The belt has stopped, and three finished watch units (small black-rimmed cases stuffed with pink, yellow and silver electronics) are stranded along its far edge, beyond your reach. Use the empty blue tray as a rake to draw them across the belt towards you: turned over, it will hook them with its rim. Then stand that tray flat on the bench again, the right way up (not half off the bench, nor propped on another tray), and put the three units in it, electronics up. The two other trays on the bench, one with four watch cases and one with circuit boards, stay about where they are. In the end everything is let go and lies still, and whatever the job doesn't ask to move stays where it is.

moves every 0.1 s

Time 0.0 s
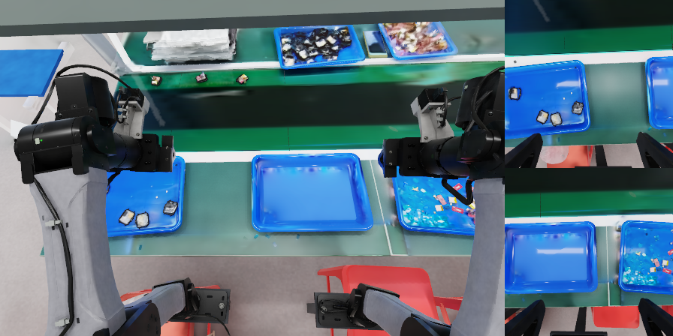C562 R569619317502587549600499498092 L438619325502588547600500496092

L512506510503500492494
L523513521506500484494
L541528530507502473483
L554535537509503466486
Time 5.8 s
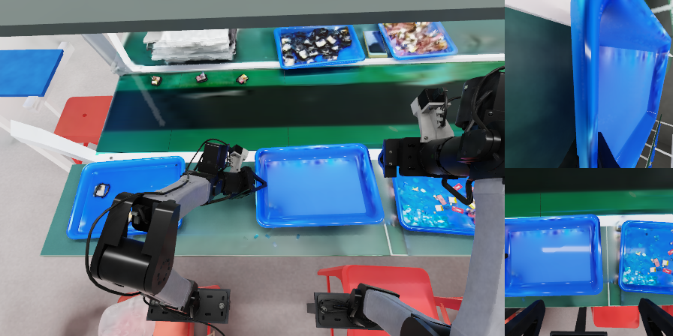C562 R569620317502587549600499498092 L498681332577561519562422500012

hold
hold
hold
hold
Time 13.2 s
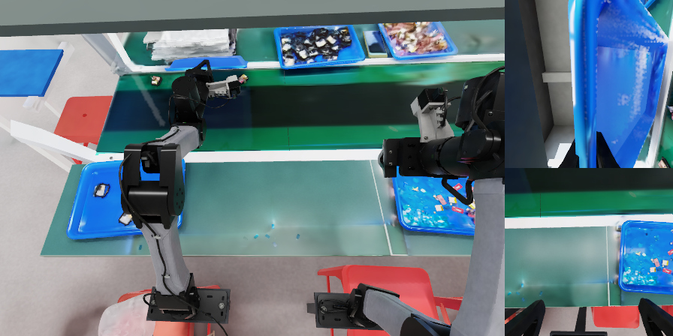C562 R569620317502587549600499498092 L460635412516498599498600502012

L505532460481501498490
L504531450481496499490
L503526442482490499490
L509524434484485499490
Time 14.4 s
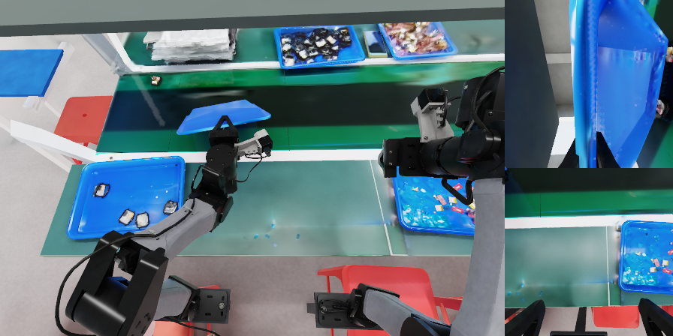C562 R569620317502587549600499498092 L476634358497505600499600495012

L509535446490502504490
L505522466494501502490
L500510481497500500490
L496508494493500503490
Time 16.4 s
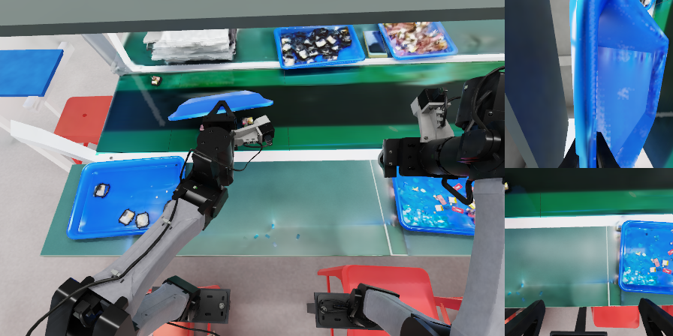C562 R569620317502587549600499498092 L477617357499507600498600493012

hold
hold
L498496509502505499490
L496490519505510499490
L480485534507513500490
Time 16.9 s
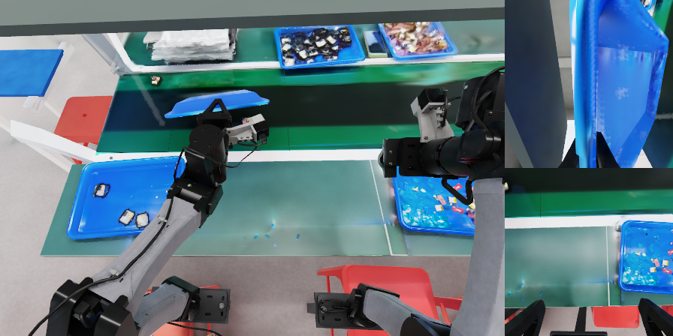C562 R569620317502587549600499498092 L473617360502507600499600493012

L470480547509514500490
L460483556508513501490
L457488557507513503490
L455491555506514503490
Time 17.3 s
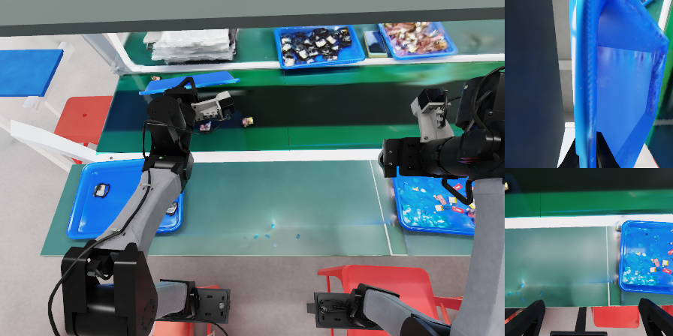C562 R569620317502587549600499498092 L456615375505505600501600495012

L454493554506514504490
L450493552506514504490
L448494550507515505490
L443499544508514505490
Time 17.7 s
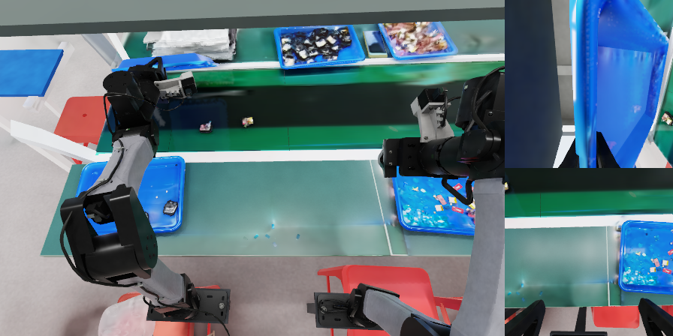C562 R569620317502587549600499498092 L435614393512503599502600496012

L439505540508513505490
L436514533506508504490
L434520528504504504490
L455524527501502502490
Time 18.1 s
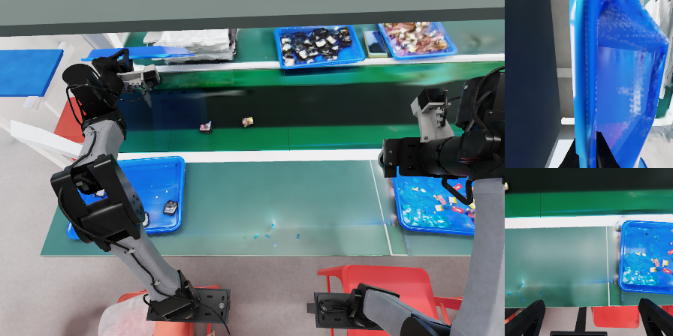C562 R569620317502587549600499498092 L407617405516498599500600502012

L474526529498503502490
L494529530497503501490
L504534530496504501490
L507544523495503501490
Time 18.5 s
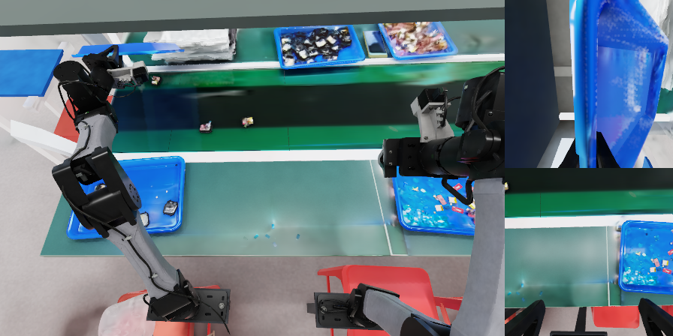C562 R569620317502587549600499498092 L401619411516496599499600504012

L508552518495503501490
L508561513493502499490
L507566510492502498490
L508564508491502497490
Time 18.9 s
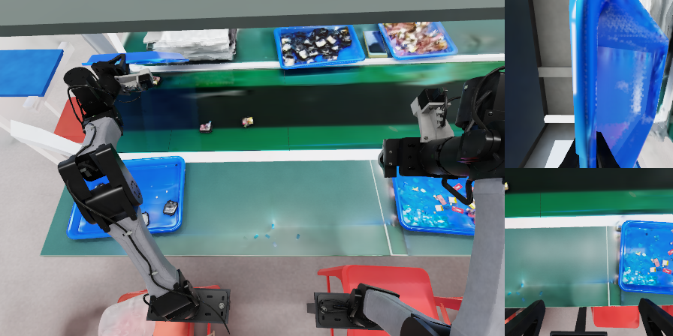C562 R569620317502587549600499498092 L401627413516500599501600500012

L508561508490502497490
L509547501491502498490
L510539495492503499490
L511538488491503499490
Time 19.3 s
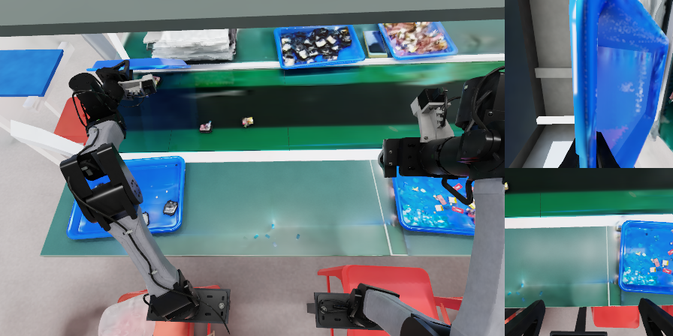C562 R569620317502587549600499498092 L401633413517502599500600498012

L511534482490502498490
L513531474488503497490
L511526468489503497490
L510520454489503497490
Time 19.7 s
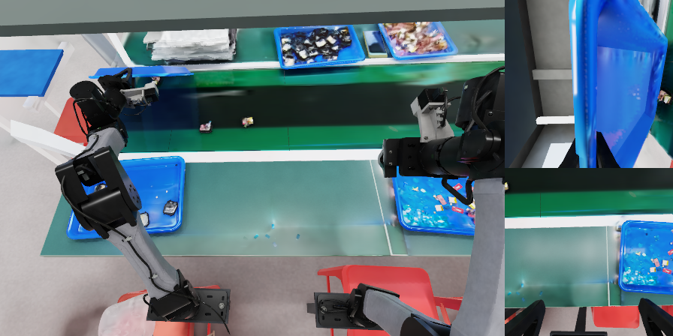C562 R569620317502587549600499498092 L404634405518505598500600495012

L509519444488502497490
L510519436489501497490
L511520435489500497490
L514521434490501496490
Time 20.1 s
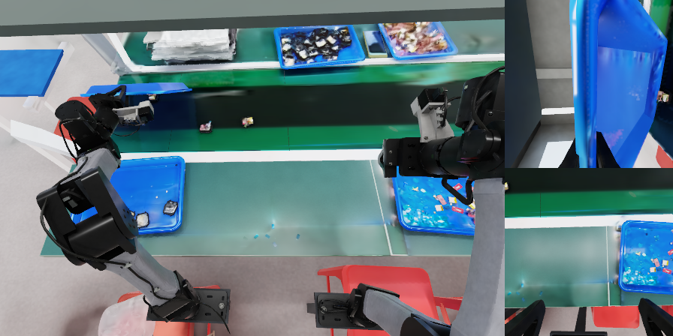C562 R569620317502587549600499498092 L405632385517509598500600491012

L515522434491502496490
L516523434492503496490
L516523434493504496490
L515524434494504495490
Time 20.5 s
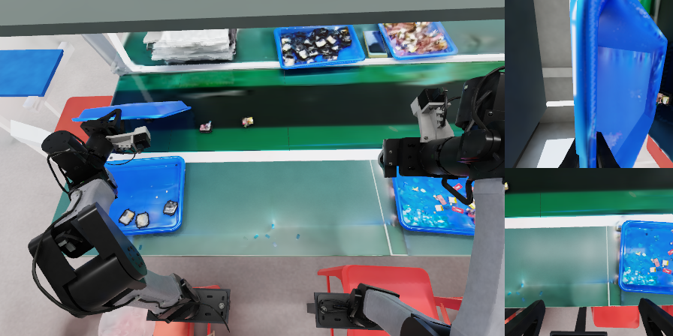C562 R569620317502587549600499498092 L406632366516510598501599489012

L514525434495504495490
L509526444495502494490
L505526453494499494490
L504516474497500497490
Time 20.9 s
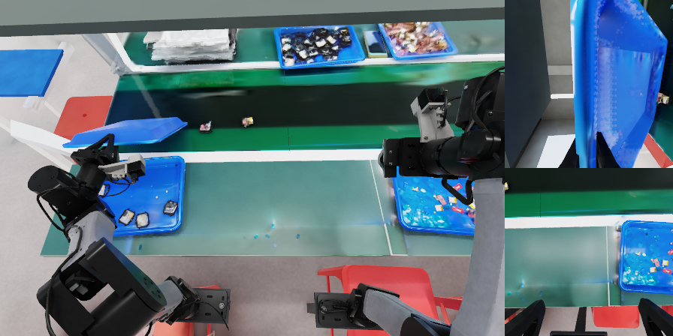C562 R569620317502587549600499498092 L406632346514509599501600491012

L505507488499502501490
L505503501496502497490
L504500506493501494490
L503482515494500494490
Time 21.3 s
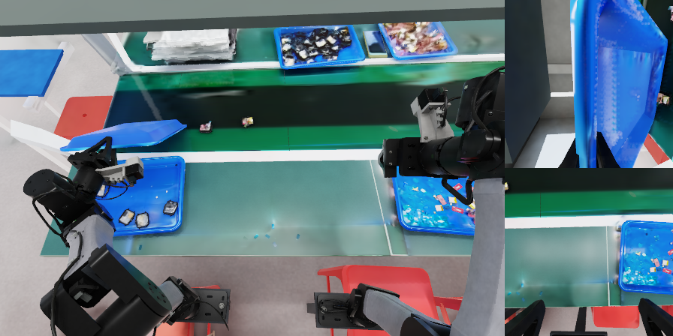C562 R569620317502587549600499498092 L405630345514510598502599489012

L501467521495499496490
L503458524499501500490
L504457522501502502490
L503478514
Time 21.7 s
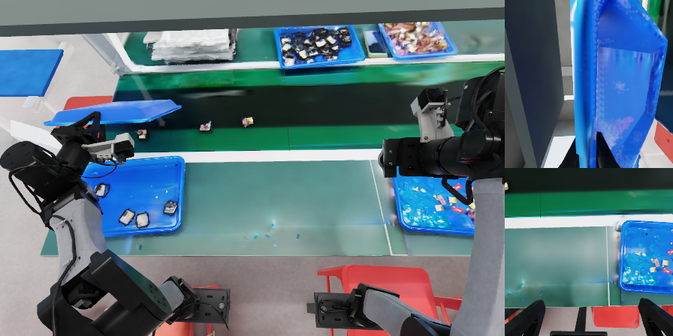C562 R569620317502587549600499498092 L406614351516507599497600494012

L502497509497500498490
L501512506495499496490
L501514505495499496490
L502512505496499497490
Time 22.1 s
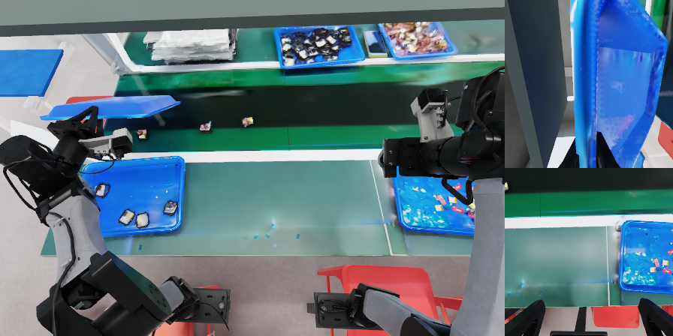C562 R569620317502587549600499498092 L406612352516507599498600493012

L502511505496500497490
L501510504497500497490
L500508503498500498490
L499506503
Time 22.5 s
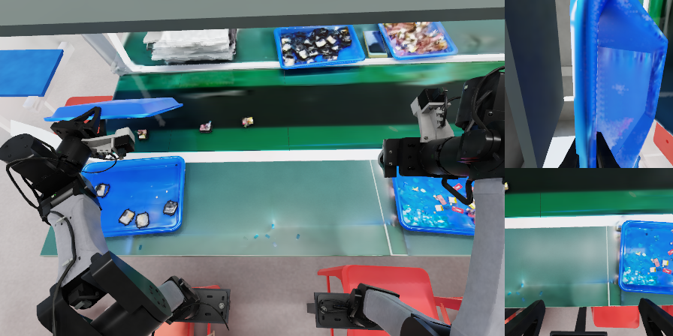C562 R569620317502587549600499498092 L407613352515509598499600491012

L499505502
L499505502
L499504501
L499502501
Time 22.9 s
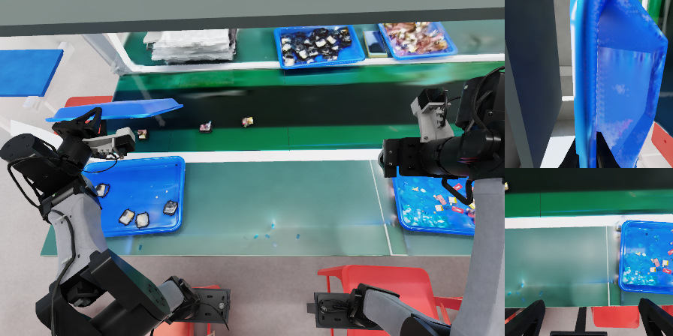C562 R569620317502587549600499498092 L406615353515509598500600490012

hold
hold
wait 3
L507497498498501489490
L514494496495502478490
